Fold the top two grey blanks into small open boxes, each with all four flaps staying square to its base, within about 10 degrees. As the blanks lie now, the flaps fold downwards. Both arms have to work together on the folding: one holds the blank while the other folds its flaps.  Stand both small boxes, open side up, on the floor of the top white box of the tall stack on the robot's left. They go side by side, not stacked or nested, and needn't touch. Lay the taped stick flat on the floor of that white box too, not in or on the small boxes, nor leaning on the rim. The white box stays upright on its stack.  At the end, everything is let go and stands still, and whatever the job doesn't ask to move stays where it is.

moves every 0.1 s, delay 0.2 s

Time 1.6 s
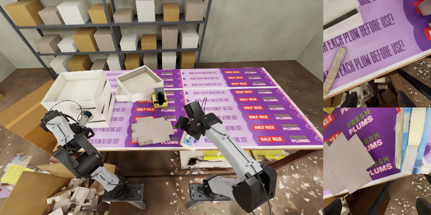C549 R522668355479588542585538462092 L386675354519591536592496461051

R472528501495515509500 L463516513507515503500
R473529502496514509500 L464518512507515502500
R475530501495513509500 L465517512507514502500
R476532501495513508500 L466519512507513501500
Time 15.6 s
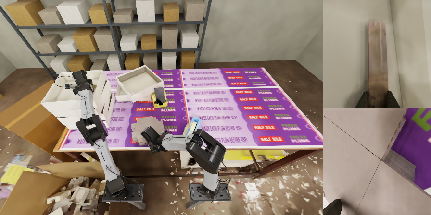C549 R471706358468581550548559435092 L364653436456553573506421561024

R495521479490492497500 L502496500
R495521479490492497500 L501497500
R495521479490491497500 L501496500
R495521479490492497500 L502497500
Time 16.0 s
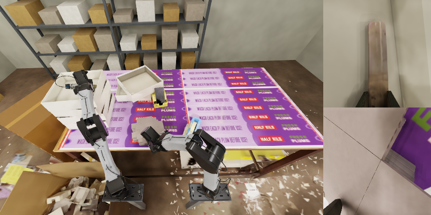C549 R471706358468581550547559435092 L364653436455553572505421561024

R495521479490492497500 L501497500
R495521479490491497500 L501497500
R495521479490491497500 L501497500
R495521479490492497500 L501497500
R495521478490491497500 L501497500
R495521479490492497500 L501497500
R495521479490491497500 L501497500
R495521479490491497500 L501497500
R496521479490492497500 L500498500
R495521478490491497500 L500497500
R495521479490491497500 L500498500
R495521479490492497500 L500498500
R495521478490491497500 L500498500
R489524478493491499500 L500497500501500500514
R482527478496491502500 L500497500501500500513
R479528476495492500500 L500498499500500500509
R482526477493493497500 L500501498
R481525478492493496500 L504494491
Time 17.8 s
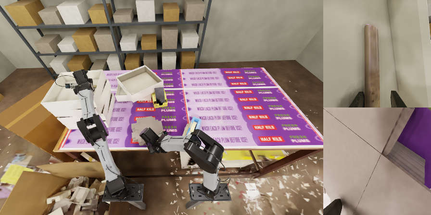C549 R467706357465578552546563437092 L364652437455551573506420560035

R476524478491492496500 L507487485
R477524478491493496500 L512478477500502499500
R477523478491493496500 L515467472501504499500
R480523479491493496500 L517457470502508500500
